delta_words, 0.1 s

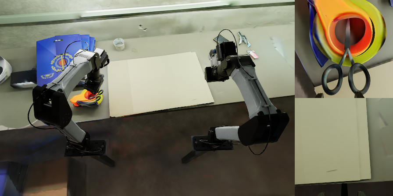R 315 698 484, -4 92 38, 100 0 9, 34. L -268 755 441, -21 98 -2, 23 7 97, 32. Camera 902, 0 89 46, 100 0 0

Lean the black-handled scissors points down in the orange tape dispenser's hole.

R right 0 tipaway 0 close 1 L up 21 away 8 tipaway 5 ccw 3 tipleft 5 close 1
